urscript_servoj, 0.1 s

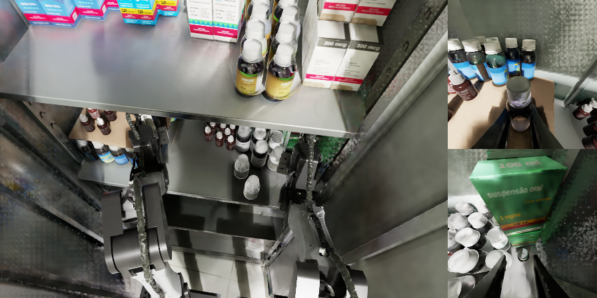R joints 0 84 43 10 6 5, 422 -147 136, 85 -11 -51, -15 -99 -2, 43. L joints 21 103 47 43 0 0, 469 299 148, 92 33 -22, 34 -94 0, 29. Camera -3 9 843, 50 7 -87, 14 -99 0
servoj([0.0016, 1.4591, 0.7447, 0.1788, 0.1086, 0.0922]) # right
rq_move(137) # right
servoj([0.3655, 1.7911, 0.8156, 0.7467, 0.0082, -0.0003]) # left
rq_move(175) # left

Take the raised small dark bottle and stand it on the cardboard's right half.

servoj([-0.0011, 1.4740, 0.7257, 0.2196, 0.1400, 0.1020]) # right
rq_move(136) # right
servoj([0.3661, 1.8077, 0.8173, 0.7762, -0.0039, -0.0008]) # left
rq_move(184) # left
